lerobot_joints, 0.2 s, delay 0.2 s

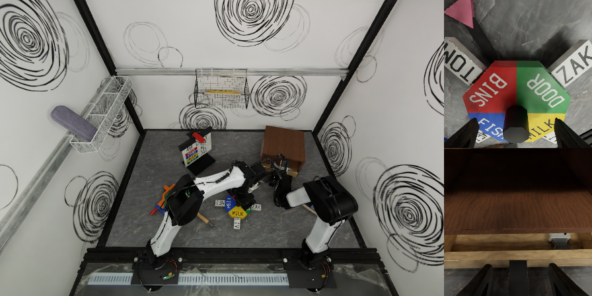R joints 17 103 29 42 28 16, 397 -262 34, 85 -22 -47, -25 -97 1, 60. L joints -57 122 101 -70 0 -5, 228 -36 70, 0 0 -100, -78 -62 0, 85. Camera -137 52 894, 64 -1 -77, 0 -100 1
{"right_j1.pos": 17.0, "right_j2.pos": 103.4, "right_j3.pos": 28.5, "right_j4.pos": 42.3, "right_j5.pos": 27.7, "right_j6.pos": 15.8, "right_grip.pos": 64, "left_j1.pos": -57.2, "left_j2.pos": 121.7, "left_j3.pos": 101.2, "left_j4.pos": -69.7, "left_j5.pos": 0.1, "left_j6.pos": -5.0, "left_grip.pos": 91}

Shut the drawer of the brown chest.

{"right_j1.pos": 14.4, "right_j2.pos": 107.4, "right_j3.pos": 32.5, "right_j4.pos": 47.8, "right_j5.pos": 25.5, "right_j6.pos": 12.6, "right_grip.pos": 64, "left_j1.pos": -57.2, "left_j2.pos": 121.8, "left_j3.pos": 101.2, "left_j4.pos": -69.7, "left_j5.pos": 0.0, "left_j6.pos": -5.0, "left_grip.pos": 91}
